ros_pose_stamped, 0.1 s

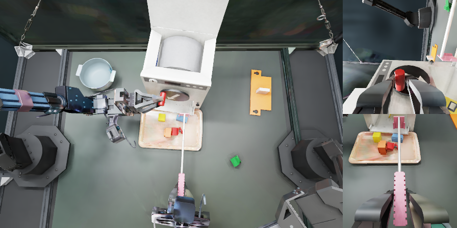R -89 -22 81, 75 -5 -66, -6 -100 1, 18. L 153 41 171, 3 -99 10, 0 -10 -99, 16. Camera -5 0 703, 22 2 -98, 1 -100 -1
right_pose: {position: {x: -0.0895, y: -0.0218, z: 0.0807}, orientation: {x: 0.912, y: -0.025, z: 0.410, w: 0.016}}
right_gripper: {position: 0.0177}
left_pose: {position: {x: 0.1530, y: 0.0412, z: 0.1711}, orientation: {x: -0.012, y: 0.669, z: -0.743, w: 0.011}}
left_gripper: {position: 0.0158}

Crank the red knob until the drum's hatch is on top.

right_pose: {position: {x: -0.0628, y: -0.0249, z: 0.0768}, orientation: {x: 0.918, y: -0.026, z: 0.395, w: 0.013}}
right_gripper: {position: 0.0000}
left_pose: {position: {x: 0.1531, y: 0.0382, z: 0.1745}, orientation: {x: -0.007, y: 0.666, z: -0.746, w: 0.017}}
left_gripper: {position: 0.0000}
